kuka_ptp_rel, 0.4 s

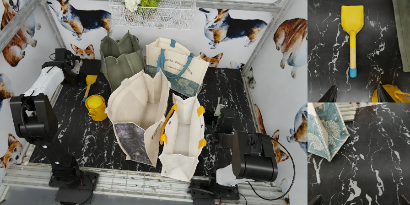R joints -5 84 19 37 -4 5, 365 -323 69, 88 0 -47, -6 -99 -11, 94. L joints 10 100 83 -45 4 8, 431 362 149, 47 1 -88, 1 -100 -1, 49. Camera -166 -35 884, 57 2 -82, 6 -100 2

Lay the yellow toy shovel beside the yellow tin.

L: PTP_REL {A1 -0.64, A2 8.15, A3 3.55, A4 5.21, A5 -1.17, A6 -2.08}
L: GRIP(39.7)
